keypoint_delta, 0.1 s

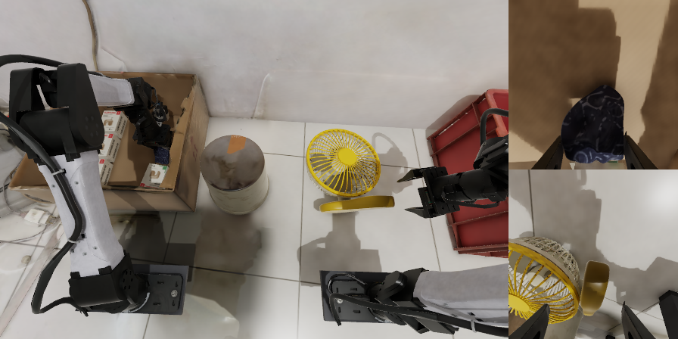R 383 558 177, -25 95 17, 16 21 -96, 67. L -326 671 386, -1 100 -4, 100 1 -10, 53. Camera 724, -1 91 41, 100 1 0

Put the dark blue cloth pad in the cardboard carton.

R503518494497500497480495503 L497507503478500507525501500
